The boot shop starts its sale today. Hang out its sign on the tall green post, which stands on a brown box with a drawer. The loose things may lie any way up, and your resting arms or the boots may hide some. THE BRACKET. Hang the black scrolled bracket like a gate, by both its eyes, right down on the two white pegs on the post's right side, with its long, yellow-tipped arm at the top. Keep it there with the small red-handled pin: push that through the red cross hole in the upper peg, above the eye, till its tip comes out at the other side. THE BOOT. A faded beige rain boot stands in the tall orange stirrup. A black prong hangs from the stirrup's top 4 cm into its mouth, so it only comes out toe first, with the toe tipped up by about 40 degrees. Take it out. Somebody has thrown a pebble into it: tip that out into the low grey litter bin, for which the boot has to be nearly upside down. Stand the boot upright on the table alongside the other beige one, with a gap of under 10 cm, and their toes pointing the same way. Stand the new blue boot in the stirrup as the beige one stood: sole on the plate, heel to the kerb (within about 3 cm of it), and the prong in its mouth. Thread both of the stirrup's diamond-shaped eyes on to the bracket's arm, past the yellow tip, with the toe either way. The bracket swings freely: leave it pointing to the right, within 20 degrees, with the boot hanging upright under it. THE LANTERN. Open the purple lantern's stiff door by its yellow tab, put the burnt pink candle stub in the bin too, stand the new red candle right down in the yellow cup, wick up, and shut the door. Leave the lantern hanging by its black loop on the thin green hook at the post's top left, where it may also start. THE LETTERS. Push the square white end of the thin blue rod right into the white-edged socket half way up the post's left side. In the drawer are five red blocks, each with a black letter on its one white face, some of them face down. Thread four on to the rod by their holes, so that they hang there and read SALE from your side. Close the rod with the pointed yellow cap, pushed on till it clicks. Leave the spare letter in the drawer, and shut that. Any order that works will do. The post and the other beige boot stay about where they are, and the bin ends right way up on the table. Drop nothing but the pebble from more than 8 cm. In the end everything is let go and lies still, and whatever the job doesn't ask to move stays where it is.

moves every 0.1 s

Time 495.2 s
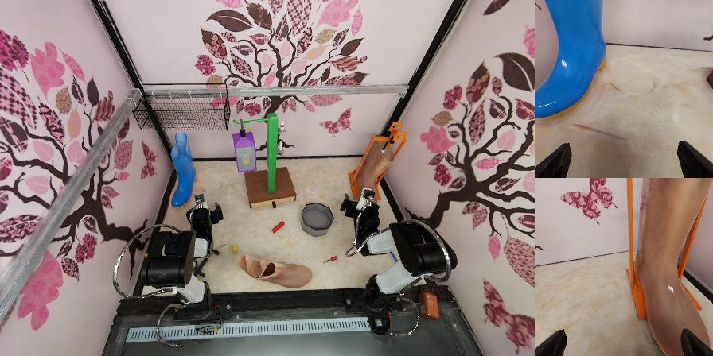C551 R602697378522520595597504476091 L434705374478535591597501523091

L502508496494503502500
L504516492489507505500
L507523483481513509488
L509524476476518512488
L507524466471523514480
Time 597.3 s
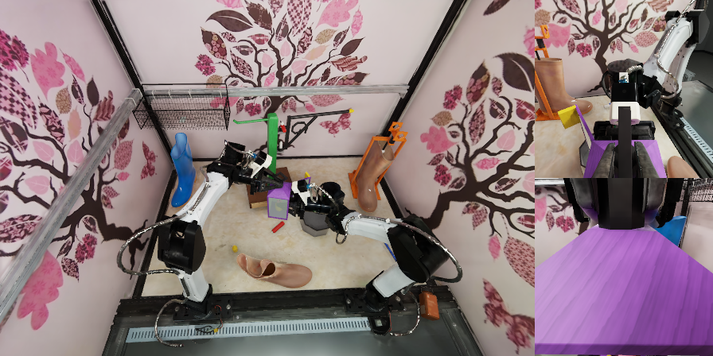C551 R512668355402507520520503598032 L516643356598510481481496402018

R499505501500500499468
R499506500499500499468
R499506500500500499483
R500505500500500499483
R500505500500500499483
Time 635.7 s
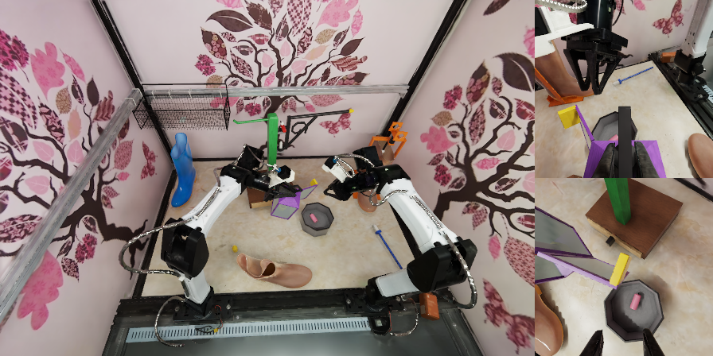C551 R560664364452581534568509573029 L529654352592538490482518403018

R542489492482509472500 L549526509539474524490
R529492493488506481500 L547520505539472519490
R518491496493503488500 L545514503540471514490
R511494493496501494500 L535505502535475508490
R507494493497501496500 L527495503530478502490
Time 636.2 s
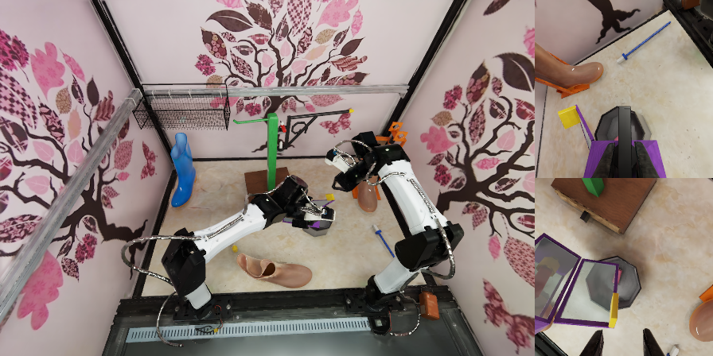C551 R567661367471591528574503568029 L551667336579559515482546413018

R506495492 L516485509524481497490
R505494493 L509480514520483495490
R503494494 L505478516516486494490
R503494494 L503478516513488494490
R502495495 L501480517511489494490
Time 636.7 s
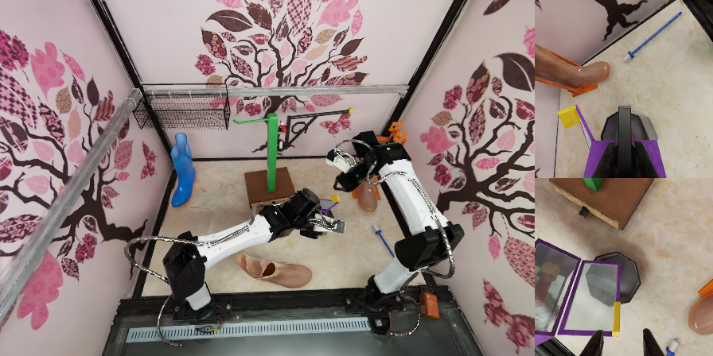C551 R568660366472592527574502567029 L555668333577558526485555418018

R502497496 L500481517510490494490
R501499498 L499481517510490494490
R501498499 L499481518510490494490
L499481518510490494490
L499481517510491494490
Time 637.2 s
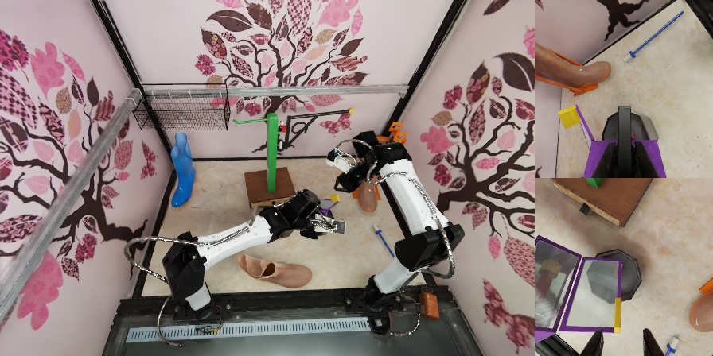C551 R569660365473593526574503567029 L555668333577558528487556418018

L500482516509491494490
L500485515508493495490
L501489513506494497490
L500494509504496498490
L500498506502497500490
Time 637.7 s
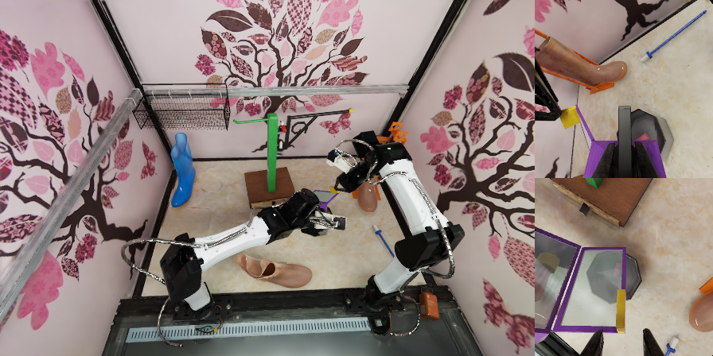C551 R569660365473593526574503567029 L555663337578552536495563422018

L500500503
hold
hold
hold
L501502499
L501502499
L501502499
hold
L500502499
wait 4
R498502504502500501500
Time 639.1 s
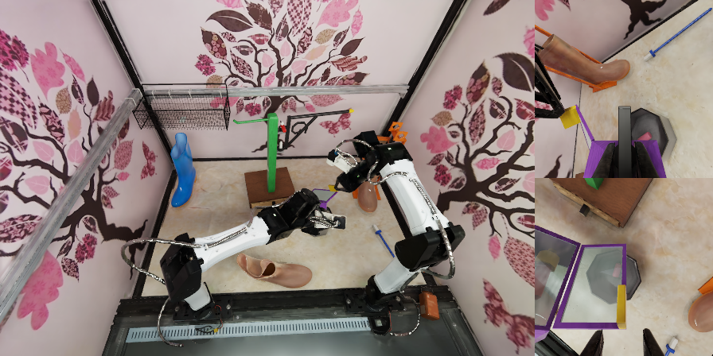C551 R569660365473592527574502567029 L555663338577551538496563423018

R497503507503500501500
R494508508504500500500
R492515507
R492521505
R492522504499499499500
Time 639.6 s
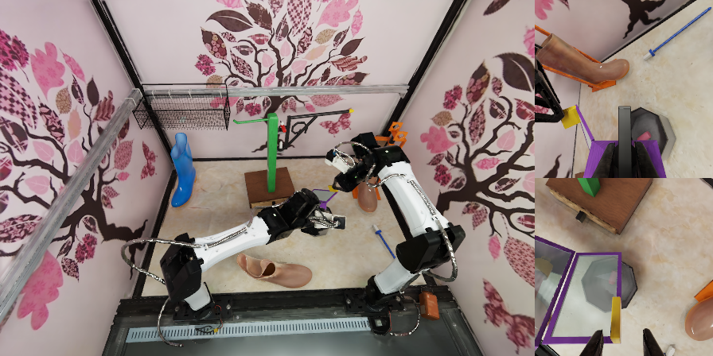C551 R568662368472591531574499568029 L554663338577552538496563422018

R494518501
R495514499498500499500
R497509498
R497508497
R498508497497501500471
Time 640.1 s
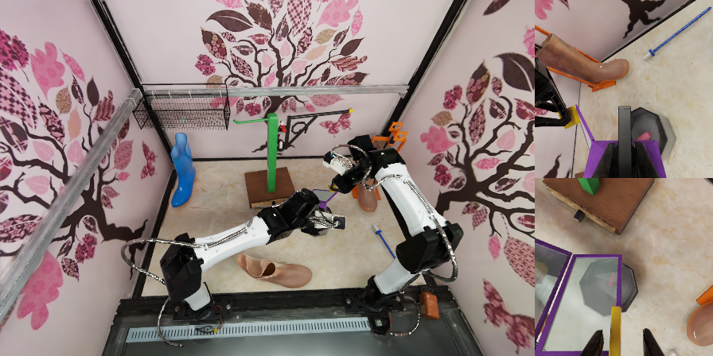C551 R566665368472591530573500568020 L554663338577552538496563423018

R498508496497501500471
R499507497498501499489
R501508499498501499494
R501507499498501499493
R501506500498501499493
